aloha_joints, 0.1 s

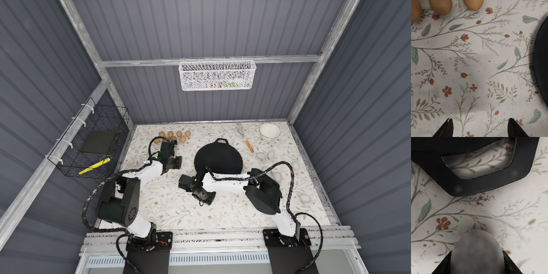R joints 67 124 92 -60 10 97, 186 51 28, 15 -9 -98, -50 -86 1, 44. L joints -14 91 49 -12 -3 -3, 379 217 81, 59 -10 -80, -18 -98 -1, 54. Camera -132 45 890, 64 0 -77, -2 -100 -2
[-0.245, 1.586, 0.859, -0.213, -0.046, -0.046, 0.58, 1.166, 2.166, 1.605, -1.044, 0.173, 1.691, 0.47]

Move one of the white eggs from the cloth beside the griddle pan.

[-0.245, 1.586, 0.859, -0.213, -0.046, -0.046, 0.58, 1.166, 2.170, 1.608, -1.058, 0.174, 1.692, 0.43]
